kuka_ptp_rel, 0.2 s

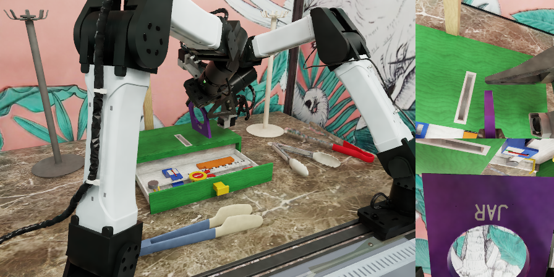R joints 19 128 109 -56 -64 101, 399 -6 173, -19 89 -41, -97 -24 -7, 92. L joints -50 107 89 -35 -38 -55, 386 7 197, 77 2 -64, 21 -95 22, 8. Camera -320 291 410, 84 -37 -38, -40 -91 0

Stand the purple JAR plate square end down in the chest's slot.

R: PTP_REL {A1 -1.87, A2 0.59, A3 3.07, A4 -6.56, A5 -0.39, A6 -4.41}
R: GRIP(93.2)
L: PTP_REL {A1 0.01, A2 -0.06, A3 -0.06, A4 0.06, A5 -0.07, A6 -0.03}
L: GRIP(0.0)
